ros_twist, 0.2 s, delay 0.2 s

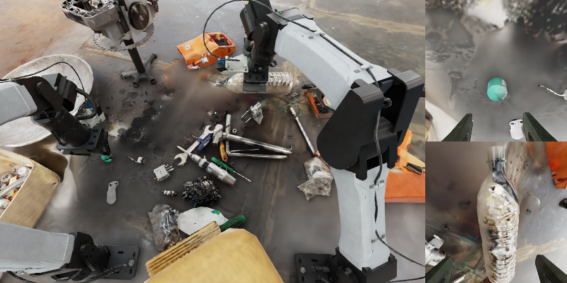R 534 -101 120, 45 2 -89, 89 -2 45, 92. L 275 357 60, -2 -1 -100, 4 -100 0, 56. Camera 54 0 563, 47 3 -88, 3 -100 -2

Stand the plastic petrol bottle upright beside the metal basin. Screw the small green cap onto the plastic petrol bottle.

right_twist: {linear: {x: -0.002, y: 0.000, z: -0.002}, angular: {x: 0.00, y: 0.00, z: 0.00}}
right_gripper: {position: 0.092}
left_twist: {linear: {x: 0.000, y: 0.000, z: 0.000}, angular: {x: 0.00, y: 0.00, z: 0.00}}
left_gripper: {position: 0.055}
